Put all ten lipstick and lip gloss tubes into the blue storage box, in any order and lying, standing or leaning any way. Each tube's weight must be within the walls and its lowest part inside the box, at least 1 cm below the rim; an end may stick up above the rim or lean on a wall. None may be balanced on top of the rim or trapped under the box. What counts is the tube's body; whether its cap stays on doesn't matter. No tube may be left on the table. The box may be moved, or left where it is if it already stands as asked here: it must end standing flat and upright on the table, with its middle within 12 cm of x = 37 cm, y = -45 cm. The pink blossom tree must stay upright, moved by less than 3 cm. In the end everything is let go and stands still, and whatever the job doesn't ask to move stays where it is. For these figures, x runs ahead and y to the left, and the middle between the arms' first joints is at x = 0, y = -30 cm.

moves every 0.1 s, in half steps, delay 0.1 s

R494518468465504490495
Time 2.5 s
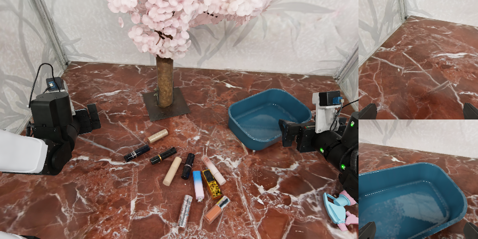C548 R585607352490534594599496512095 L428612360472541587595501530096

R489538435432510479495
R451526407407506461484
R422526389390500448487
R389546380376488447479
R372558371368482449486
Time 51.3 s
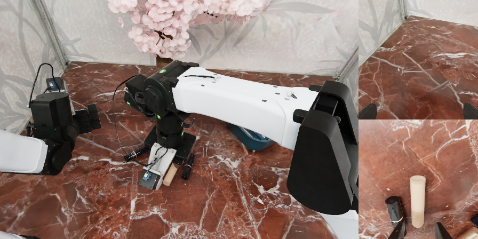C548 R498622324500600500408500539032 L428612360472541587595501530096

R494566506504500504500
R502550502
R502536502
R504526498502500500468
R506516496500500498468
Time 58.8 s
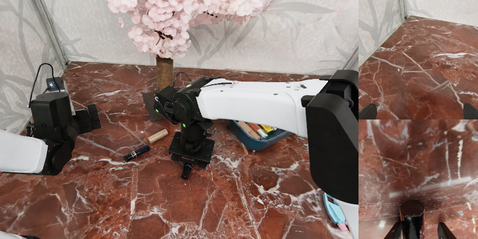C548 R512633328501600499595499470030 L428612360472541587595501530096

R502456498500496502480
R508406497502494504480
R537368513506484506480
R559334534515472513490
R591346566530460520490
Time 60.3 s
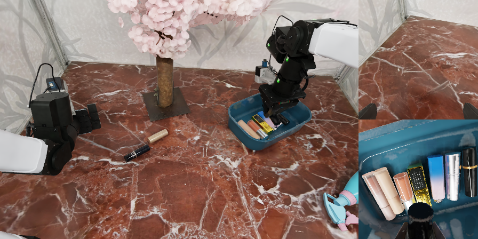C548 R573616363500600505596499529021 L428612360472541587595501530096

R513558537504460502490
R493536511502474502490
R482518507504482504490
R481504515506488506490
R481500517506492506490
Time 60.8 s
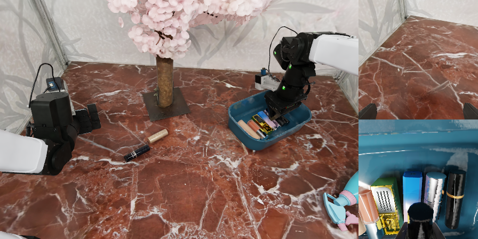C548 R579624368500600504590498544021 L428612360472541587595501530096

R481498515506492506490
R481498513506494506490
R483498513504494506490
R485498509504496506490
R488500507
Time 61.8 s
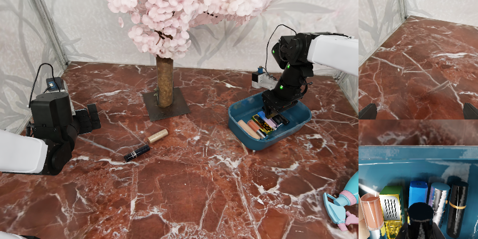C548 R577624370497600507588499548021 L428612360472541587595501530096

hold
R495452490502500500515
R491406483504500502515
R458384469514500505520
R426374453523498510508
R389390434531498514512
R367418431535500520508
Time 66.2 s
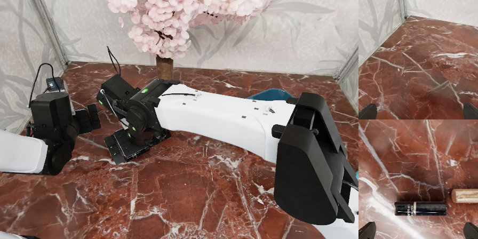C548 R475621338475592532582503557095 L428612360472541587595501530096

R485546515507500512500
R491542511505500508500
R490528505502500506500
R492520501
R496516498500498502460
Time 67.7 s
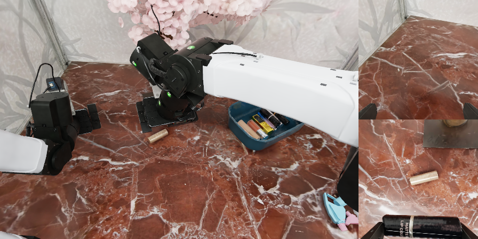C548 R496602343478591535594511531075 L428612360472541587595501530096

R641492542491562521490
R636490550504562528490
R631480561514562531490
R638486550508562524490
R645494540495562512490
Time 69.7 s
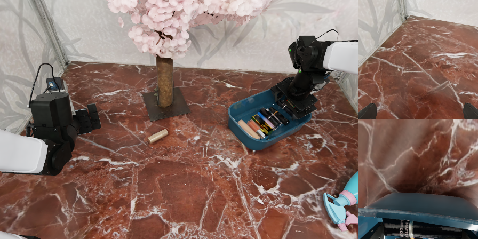C548 R592625378510596526547519414075 L428612360472541587595501530096

R496510498
R496510496
R496510498
R496506498
hold
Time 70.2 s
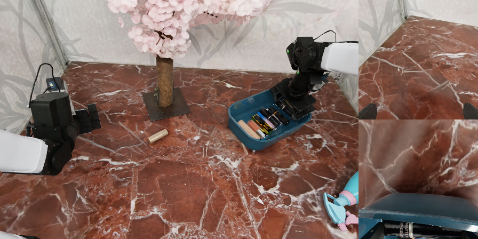C548 R591626378511596526547518414075 L428612360472541587595501530096

hold
hold
hold
R501448488498498502514
R500398478496496502514
R470358470500480502512
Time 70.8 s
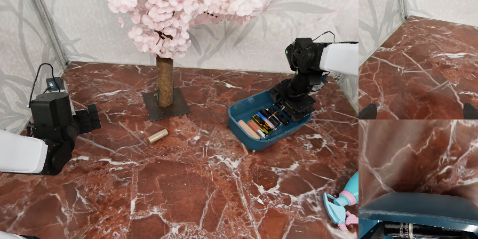C548 R591626377511597523547516413081 L428612360472541587595501530096

R439330464504466504500
R388356452510444503500
R350390447514428503500
R328434444524420502500
R324464451532418504500
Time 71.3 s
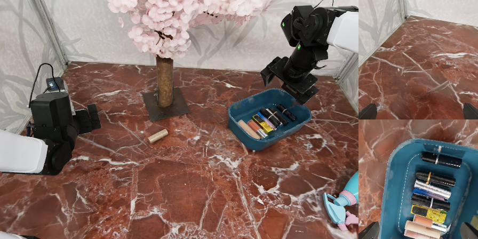C548 R574604370505595530568518429087 L428612360472541587595501530096

R332482444534420506500
R337482440536420505500
R344500423510420497500
R349516411487420487500
R335512434497422488500
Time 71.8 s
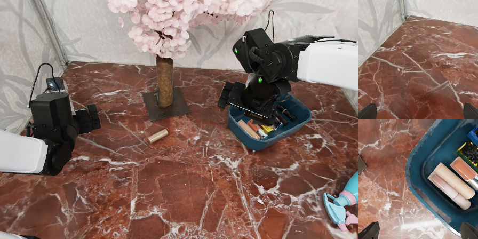C548 R541608353491593534595519474087 L428612360472541587595501530096

R324512451510422493500
R326516456516422497500
R325510470520422501500
R339516518520422503500
R354524557518422501500
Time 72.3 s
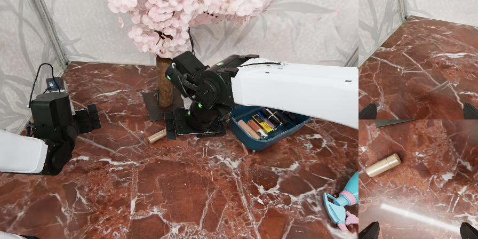C548 R506614341481594529596512524087 L428612360472541587595501530096

R393530580518434499495
R434532581516446497495
R473516548510464497500
R490498529506476500500
R497486510502486504500
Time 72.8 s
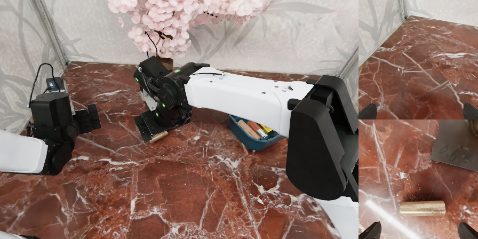C548 R489622353475592531584505554083 L428612360472541587595501530096

R492484507502490506500
R492484505500492506500
R492486505500494506500
R492484507500496506500
R496488506
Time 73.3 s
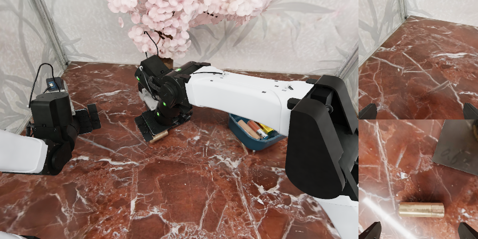C548 R488622353474592530581504558083 L428612360472541587595501530096

R498492504
hold
hold
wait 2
R489510515512502503500
R476524528523506506500
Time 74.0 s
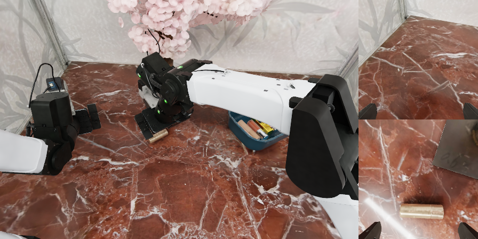C548 R488621354472591530581506559083 L428612360472541587595501530096

R481546517517504507500
R492556505508502503500
R498548496
R500536496502502500500
R502526494500502498460
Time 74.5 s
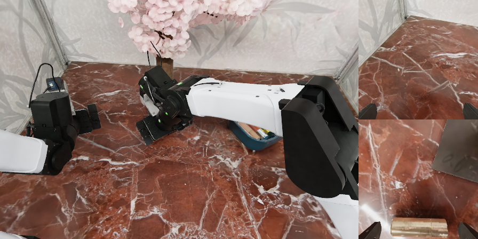C548 R487629355470589534581505558083 L428612360472541587595501530096

R503520490500502496460
R513466487498506498460
R523412482498510502460
R566386471488528505460
R604364466483544509460
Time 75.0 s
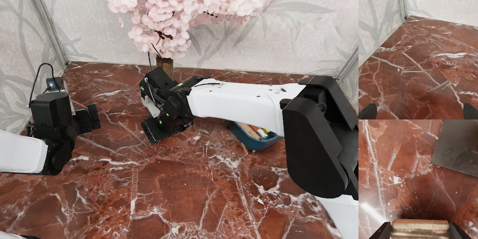C548 R489627354472590533582505557062 L428612360472541587595501530096

R638376470477562516490
R665408480473572516490
R676448493473578520490
R671470502478580524490
R673482502480580524490
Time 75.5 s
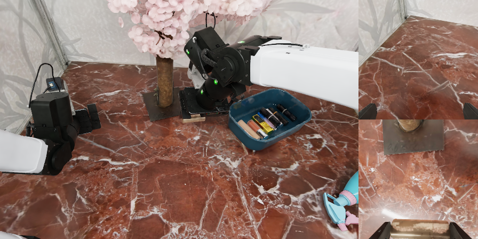C548 R517605352475591534596519521062 L428612360472541587595501530096

R671480504482580523490
R673492502465580509490
R674506495444580496490
R664506520448580498490
R656510545458580501490
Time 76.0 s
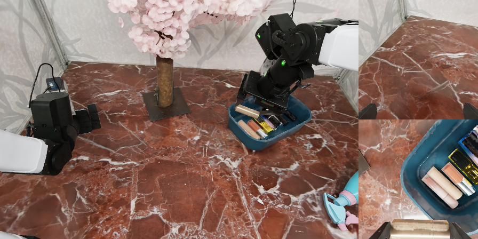C548 R554602358485595529591525466062 L428612360472541587595501530096

R650528555466580502490
R643538566474580504490
R616570582488572505490
R593598590500564504490
R551610540492544503490
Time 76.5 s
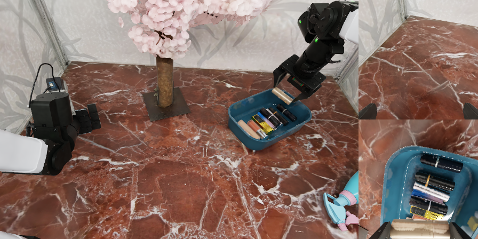C548 R584607375494597523561522424062 L428612360472541587595501530096

R520606501484528501490
R503568484486514499490
R501540484490510499490
R501526490494506496490
R501524490494504496490
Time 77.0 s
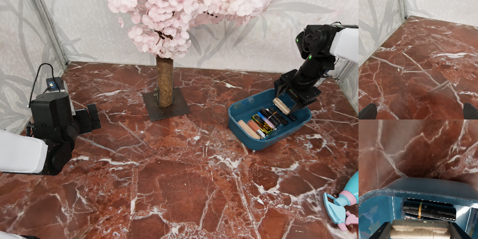C548 R589620378495598519549519415062 L428612360472541587595501530096

R501524488494504496490
R501522486494504496490
R501518488494504496490
R500510494
R500504498
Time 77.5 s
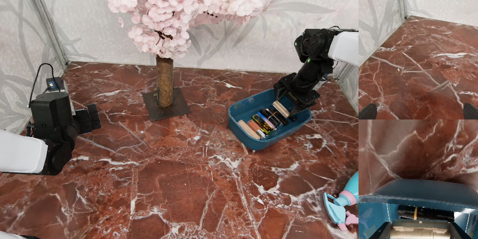C548 R589622377496598518548517414062 L428612360472541587595501530096

R498504498
hold
hold
hold
hold
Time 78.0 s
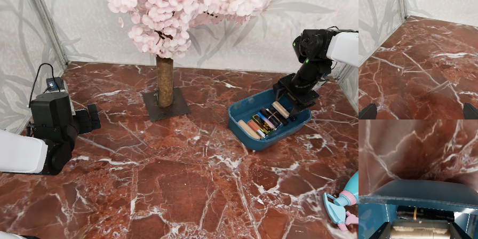C548 R589623377497598517548517414062 L428612360472541587595501530096

hold
hold
R501452486500498500514
R502408472498496500514
R504382440498492498513
R506364413498488496500
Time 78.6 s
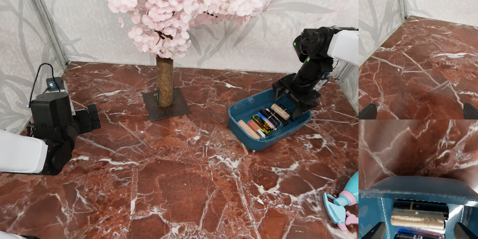C548 R589620375497599514548514413074 L428612360472541587595501530096

R509378377498482496500
R512402357496478494500
R515440343490476495500
R517462342488476495500
R515486373488480497500
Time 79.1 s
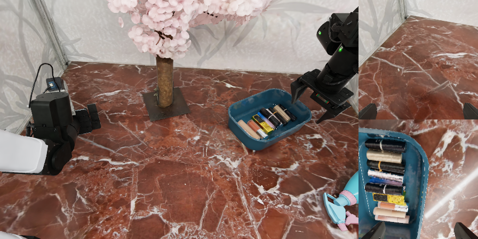C548 R589603350498600509556509418075 L428612360472541587595501530096

R511500401488482497500
R510500447494488498500
R510496473498492500500
R509486489
R509484491
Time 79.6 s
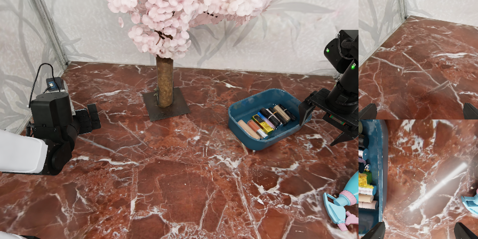C548 R590605336498600500563501422075 L428612360472541587595501530096

R507484491
R507484491
R506486494
R502488496
R500496496
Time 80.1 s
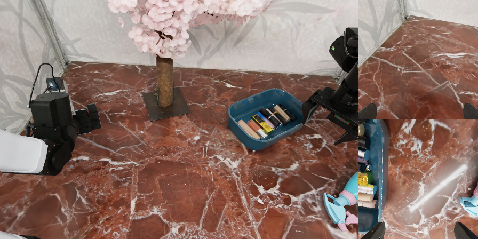C548 R591603335498600503564503423075 L428612360472541587595501530096

R500500496
hold
hold
hold
hold
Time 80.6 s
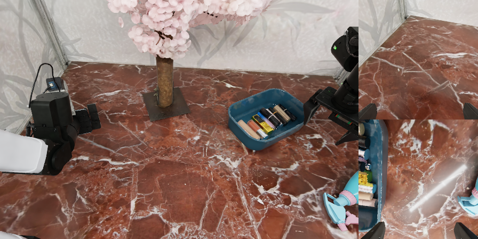C548 R591603335498600502564503423075 L428612360472541587595501530096

hold
hold
hold
hold
hold
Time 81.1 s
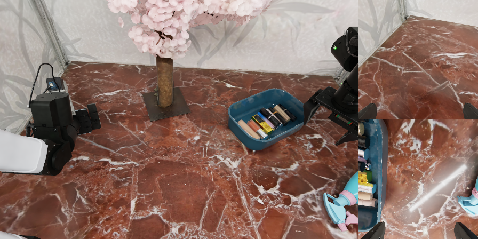C548 R591603335498600502564503423075 L428612360472541587595501530096

hold
hold
hold
hold
hold
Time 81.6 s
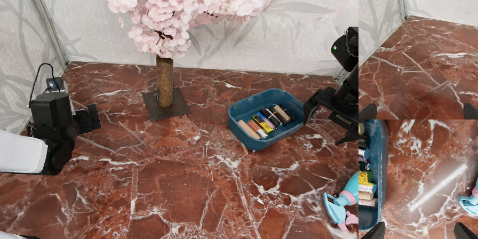C548 R591603335498600502564503423075 L428612360472541587595501530096

done
